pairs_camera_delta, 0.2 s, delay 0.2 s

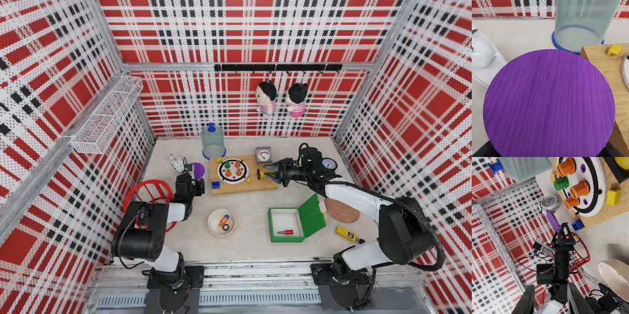R 127 57 795, -87 -4 48, 15 92 35, 31. L -201 111 915, 0 -35 94, 100 -1 0, 76. Camera 837, 1 -66 -75

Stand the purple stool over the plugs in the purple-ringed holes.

R: position x=+0 y=+0 z=+0 grip=+1 | L: position x=+60 y=-44 z=-58 rotation rx=-2.9 ry=+10.4 rz=+13.1 grip=-12
